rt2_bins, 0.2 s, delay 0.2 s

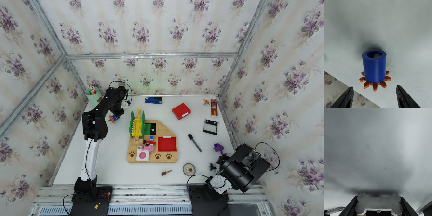R 128 -397 18, 8 33 -94, -97 24 0, 56. L 489 275 80, 7 36 -93, -69 -66 -30, 61. Camera -127 -60 887, 64 -1 -77, -1 -100 0

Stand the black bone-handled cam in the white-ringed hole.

0 140 129 149 124 111 152 212 128 128 128 128 128 128 75
